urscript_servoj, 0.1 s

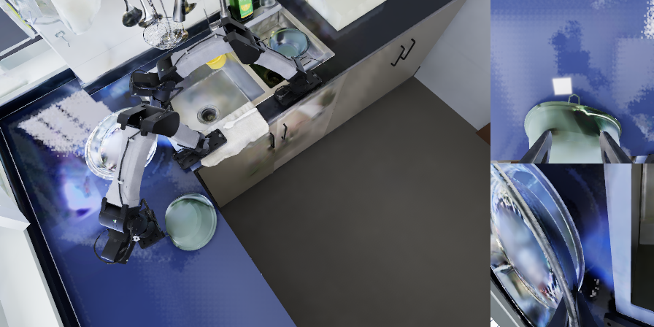R joints 72 132 115 -42 -9 87, 151 324 84, 1 53 -85, -22 -83 -51, 8. L joints 126 105 83 -68 2 40, -196 502 93, 3 0 -100, 100 -7 3, 48. Camera -511 305 1006, 34 -16 -93, -57 -82 -6
servoj([1.2566, 2.3057, 2.0070, -0.7251, -0.1484, 1.5157]) # right
rq_move(233) # right
servoj([2.1995, 1.8352, 1.4442, -1.1834, 0.0413, 0.7014]) # left
rq_move(121) # left

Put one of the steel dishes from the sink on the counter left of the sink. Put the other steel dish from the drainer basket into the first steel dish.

servoj([1.2637, 2.3039, 1.9887, -0.6252, -0.0800, 1.5072]) # right
rq_move(255) # right
servoj([2.2001, 1.8392, 1.4648, -1.1903, 0.0094, 0.7087]) # left
rq_move(119) # left
